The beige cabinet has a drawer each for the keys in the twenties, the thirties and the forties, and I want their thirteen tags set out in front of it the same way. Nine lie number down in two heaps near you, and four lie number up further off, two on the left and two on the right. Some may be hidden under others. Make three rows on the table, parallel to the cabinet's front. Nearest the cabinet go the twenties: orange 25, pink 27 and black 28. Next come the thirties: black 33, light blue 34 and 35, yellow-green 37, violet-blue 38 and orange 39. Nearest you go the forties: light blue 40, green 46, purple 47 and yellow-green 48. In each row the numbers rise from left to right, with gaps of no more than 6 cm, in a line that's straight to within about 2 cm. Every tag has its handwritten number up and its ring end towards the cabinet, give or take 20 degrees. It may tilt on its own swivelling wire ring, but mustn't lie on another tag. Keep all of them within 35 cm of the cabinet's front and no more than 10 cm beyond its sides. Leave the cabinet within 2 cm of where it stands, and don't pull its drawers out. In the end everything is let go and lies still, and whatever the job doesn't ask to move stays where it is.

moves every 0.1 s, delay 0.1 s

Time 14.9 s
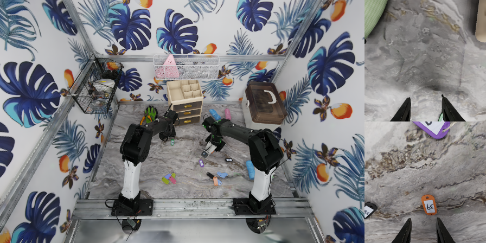C552 R557710360506600505437500578032 L481717390489595529596502529041

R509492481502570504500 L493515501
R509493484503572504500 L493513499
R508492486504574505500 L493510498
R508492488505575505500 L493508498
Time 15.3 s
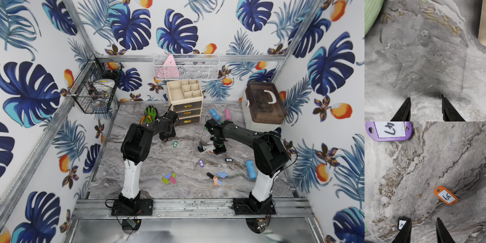C552 R560709355508600502498498600032 L481718391490595530596502529041

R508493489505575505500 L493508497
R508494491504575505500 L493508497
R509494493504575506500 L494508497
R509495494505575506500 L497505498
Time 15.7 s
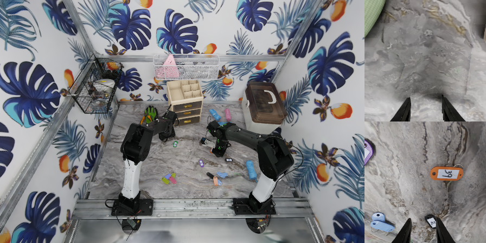C552 R563709351508600500562495579032 L480720390489595529596502529041

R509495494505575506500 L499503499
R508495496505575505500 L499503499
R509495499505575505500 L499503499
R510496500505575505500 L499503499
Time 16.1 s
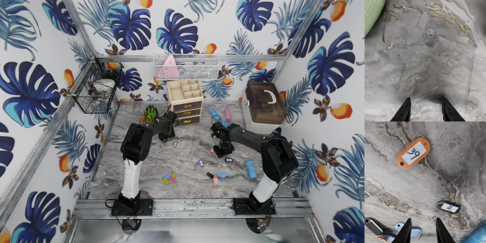C552 R567709349507600498598494521032 L480720390489595529596502529041

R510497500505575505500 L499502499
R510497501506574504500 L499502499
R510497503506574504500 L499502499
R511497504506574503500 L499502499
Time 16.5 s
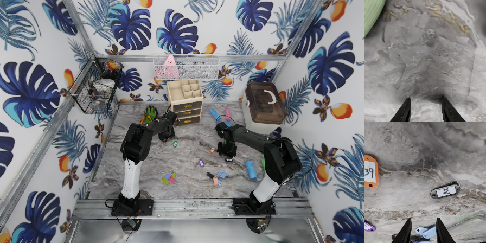C552 R571710348504600495588494453032 L480720390489595529596502529041

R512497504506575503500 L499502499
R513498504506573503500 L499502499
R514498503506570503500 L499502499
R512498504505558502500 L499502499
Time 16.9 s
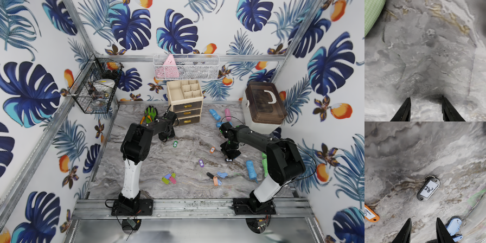C552 R576710347502600495538494408032 L480720390489595529596502529041

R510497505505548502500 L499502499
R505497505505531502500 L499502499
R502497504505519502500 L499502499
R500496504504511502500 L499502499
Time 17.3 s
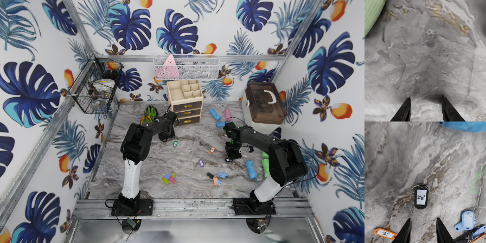C552 R578711348501600495504495400032 L480720390489595529596502529041

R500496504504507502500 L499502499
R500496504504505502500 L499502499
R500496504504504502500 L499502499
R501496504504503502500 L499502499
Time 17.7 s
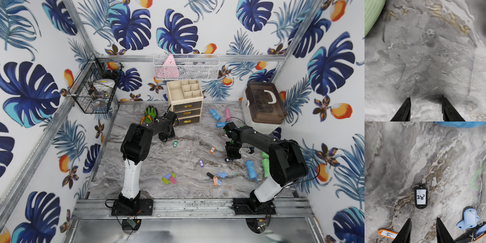C552 R578710348500600497499497400032 L480720390489595529596502529041

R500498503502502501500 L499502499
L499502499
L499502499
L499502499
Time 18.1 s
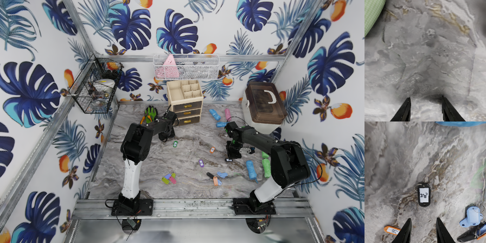C552 R578710349499600499497499400032 L480720390489595529596502529041

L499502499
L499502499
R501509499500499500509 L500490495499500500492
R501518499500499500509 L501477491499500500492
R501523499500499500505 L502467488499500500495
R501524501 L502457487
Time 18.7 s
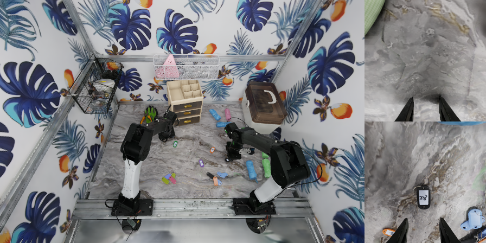C552 R579713348499600499497499400041 L480720389489596527596503529034

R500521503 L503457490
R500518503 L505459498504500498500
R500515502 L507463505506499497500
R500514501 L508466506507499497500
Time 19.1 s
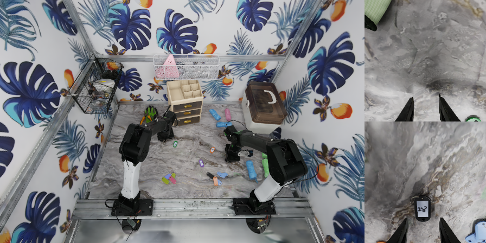C552 R579718348499600500497500400041 L478717385486597521595507529033

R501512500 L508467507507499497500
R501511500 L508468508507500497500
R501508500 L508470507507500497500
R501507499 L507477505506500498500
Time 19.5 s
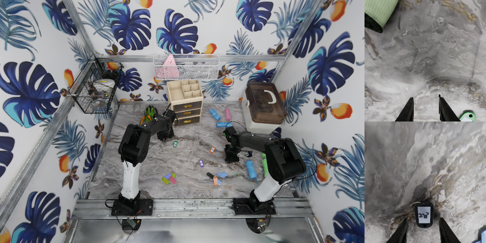C552 R578720349498600501497501400041 L479712387488596525595504530033

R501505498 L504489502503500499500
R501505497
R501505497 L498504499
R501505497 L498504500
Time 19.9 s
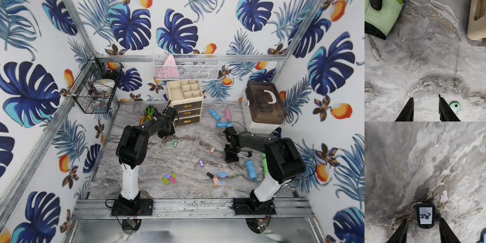C552 R578720349498600501497501400041 L481708387489595528595502530033

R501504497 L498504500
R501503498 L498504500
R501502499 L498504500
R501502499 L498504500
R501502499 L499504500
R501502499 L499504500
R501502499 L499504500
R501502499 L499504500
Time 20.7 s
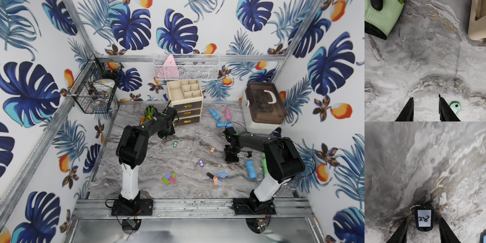C552 R578721349499600500498500400041 L480708387489595528595502530033

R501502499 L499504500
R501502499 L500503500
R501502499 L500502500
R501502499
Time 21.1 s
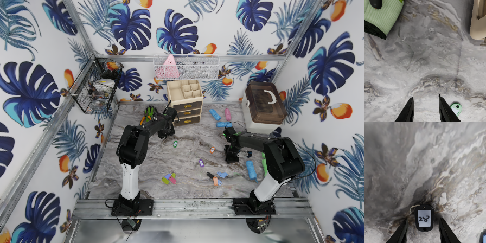C552 R578721349499600500498500400041 L480709387488596527595503530033

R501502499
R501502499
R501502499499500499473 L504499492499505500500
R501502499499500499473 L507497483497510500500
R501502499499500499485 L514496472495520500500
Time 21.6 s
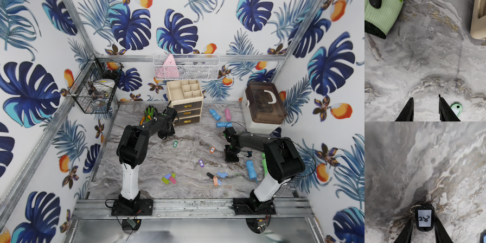C552 R578721349498600500498500400021 L480710386488596526596504528033

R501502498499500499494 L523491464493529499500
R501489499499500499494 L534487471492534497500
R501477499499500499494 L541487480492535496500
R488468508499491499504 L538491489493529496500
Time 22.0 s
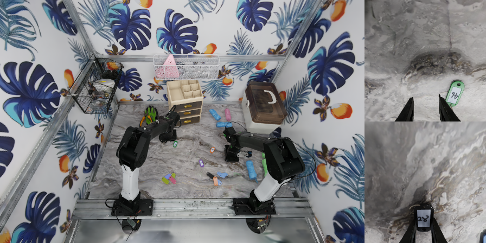C552 R579720348499600498498498400021 L487710378494598521600506501033

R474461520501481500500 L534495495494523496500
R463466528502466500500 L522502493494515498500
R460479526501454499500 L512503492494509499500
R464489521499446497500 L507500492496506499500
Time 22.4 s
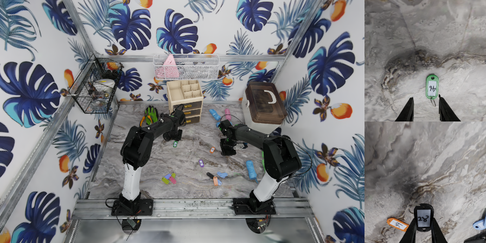C552 R568712357498600501524501403021 L494710378498598518599505484033

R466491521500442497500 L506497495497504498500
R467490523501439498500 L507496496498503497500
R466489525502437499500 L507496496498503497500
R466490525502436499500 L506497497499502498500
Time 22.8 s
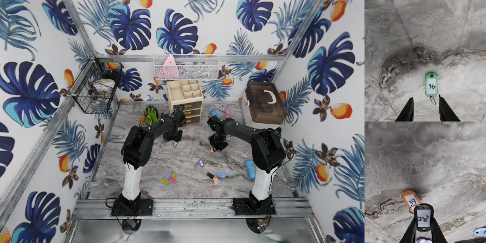C552 R556712364499600499573500431021 L495710378499599516598504481033

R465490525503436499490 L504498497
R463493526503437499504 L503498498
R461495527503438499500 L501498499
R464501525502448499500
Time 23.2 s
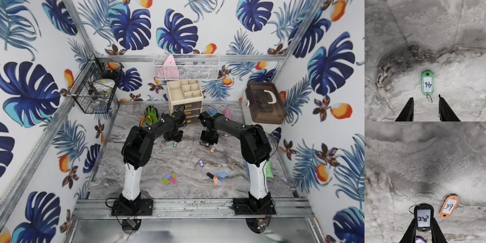C552 R544713373498600500599502486021 L496709377500599516598503480033

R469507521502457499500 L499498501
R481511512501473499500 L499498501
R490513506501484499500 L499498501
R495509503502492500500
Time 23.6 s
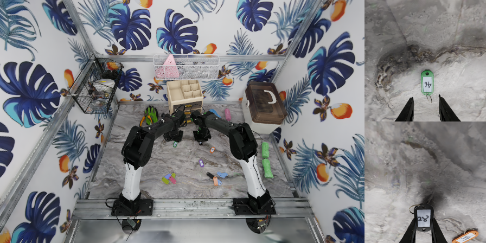C552 R537719376500600498598501519021 L496709377500599516598503480033

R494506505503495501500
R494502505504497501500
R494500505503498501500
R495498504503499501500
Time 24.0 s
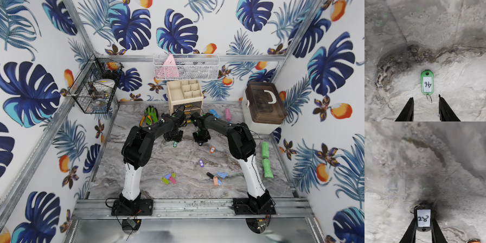C552 R537721377500600498598500521021 L496709377500599516598503480033

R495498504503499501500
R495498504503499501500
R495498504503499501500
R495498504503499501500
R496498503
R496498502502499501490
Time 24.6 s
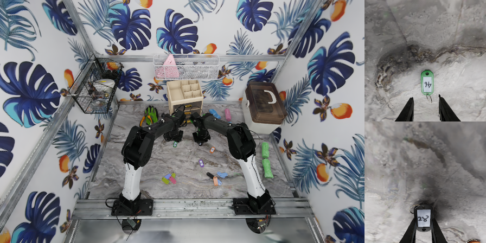C552 R537721377501600499598500522021 L496709377500599516598503480033

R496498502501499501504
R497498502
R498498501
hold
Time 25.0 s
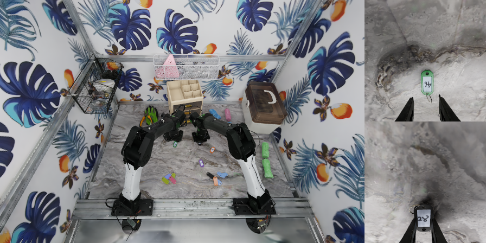C552 R536721378499600501597500523021 L496709377500599516598503480033

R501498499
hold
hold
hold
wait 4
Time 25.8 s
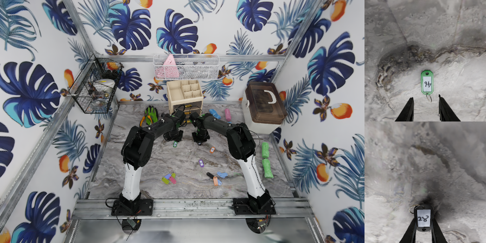C552 R536721377500600501597500523021 L496709377501599516598503480033

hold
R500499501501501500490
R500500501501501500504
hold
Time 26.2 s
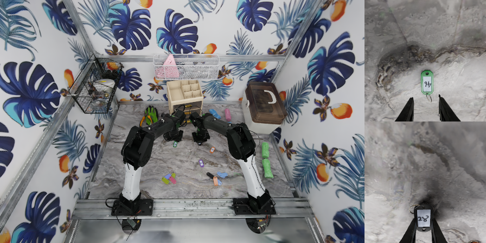C552 R536720377500600500597500523021 L496709377501599516598503480033

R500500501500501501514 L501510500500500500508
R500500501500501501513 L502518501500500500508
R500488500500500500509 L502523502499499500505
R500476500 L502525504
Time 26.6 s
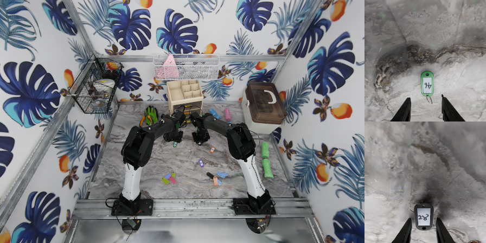C552 R536720377500600500597500523032 L496711377501599517598502480041

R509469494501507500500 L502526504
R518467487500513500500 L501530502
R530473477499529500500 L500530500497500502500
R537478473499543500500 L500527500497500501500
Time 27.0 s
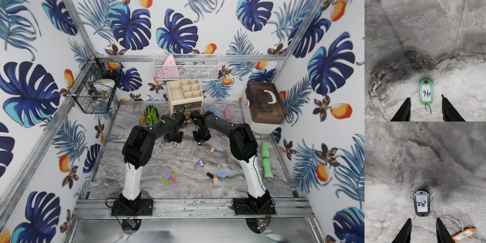C552 R539714375500600500599500514032 L497714378502598518598502480041

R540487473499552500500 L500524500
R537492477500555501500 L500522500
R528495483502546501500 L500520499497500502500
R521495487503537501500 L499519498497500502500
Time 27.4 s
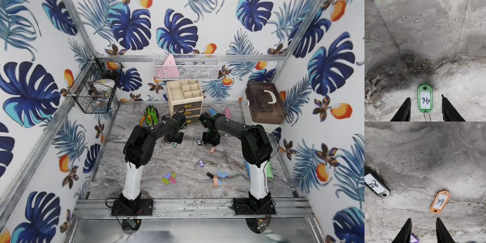C552 R553712365502600495594496466032 L497716379502598519598501480041

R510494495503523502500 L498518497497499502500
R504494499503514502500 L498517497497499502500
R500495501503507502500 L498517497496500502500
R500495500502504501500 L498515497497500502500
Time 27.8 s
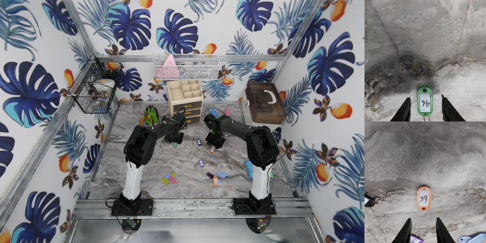C552 R555712364501600496586498449032 L497718379502598518598502480041

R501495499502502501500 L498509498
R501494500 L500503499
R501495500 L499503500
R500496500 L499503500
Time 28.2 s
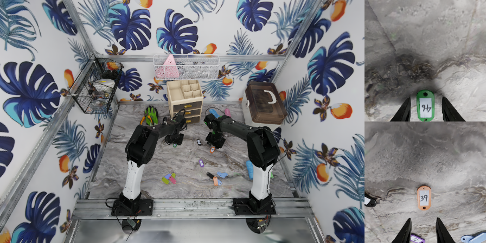C552 R555710364500600498585499448032 L497720378501599516598502480041

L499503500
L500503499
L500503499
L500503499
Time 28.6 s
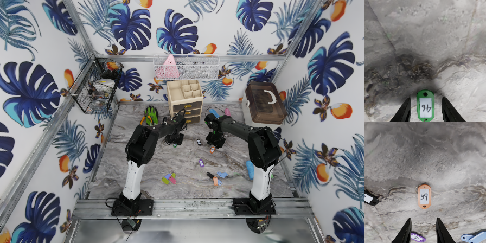C552 R556710364500600498585499447032 L497720378501599516598502480041

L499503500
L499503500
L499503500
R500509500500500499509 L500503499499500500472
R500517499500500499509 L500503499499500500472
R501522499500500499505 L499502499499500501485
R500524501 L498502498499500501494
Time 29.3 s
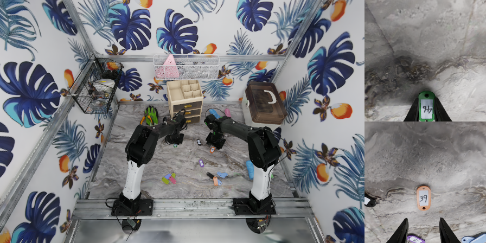C552 R556713363500600498585499447041 L497720379502599517598501480020

R499522503 L498490498499500501494
R499522503 L498477498499500501494
R500522501 L504469490499508501504
R501522500 L512461485501517501500
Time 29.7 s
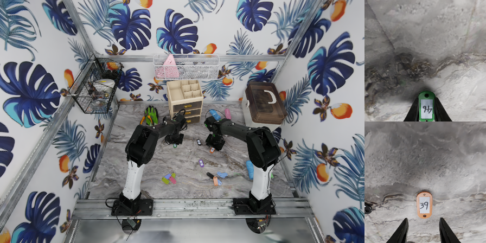C552 R555716364499600500585501447041 L497719377500599514598503479020

R501519499 L518462480502534500500
R501518500 L525461476504549499500
R501515499 L526465476504559498500
R502514499 L524472474503564498500
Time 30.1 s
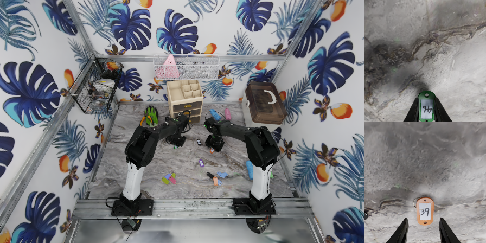C552 R555718365498600501585502447041 L502714371503599512583504445020

R502513498497500498500 L522478473502567499500
R502512497497500498500 L521480472502568498500
R502512497497500498500 L522478471502567498500
R502512497497500498500 L523478471502565497500
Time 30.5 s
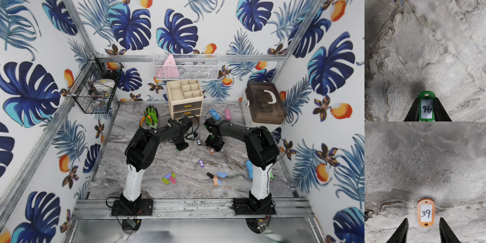C552 R555719365498600500585502447041 L508714364508600506535502406020

R502510498 L521477474502554496500
R502506499 L519476478502543496500
R501503499 L514476487502528495500
R501503499 L511476493502516495500
